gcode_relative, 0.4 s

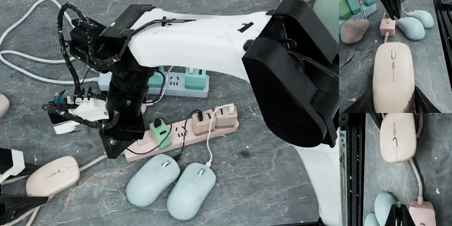R 188 62 78, -36 29 -88, 93 10 -35, 7. L 152 204 32, 20 -87 -45, -97 -23 2, 60. Camera -119 -12 724, 50 -4 -87, -9 -100 0

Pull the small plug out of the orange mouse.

T1 G91 G1 X-5.0 Y5.5 Z-29.6 A-6.2 B-1.6 C0.4 S0.0
T2 G91 G1 X25.4 Y42.1 Z-0.5 A7.5 B2.0 C8.2 S20.0
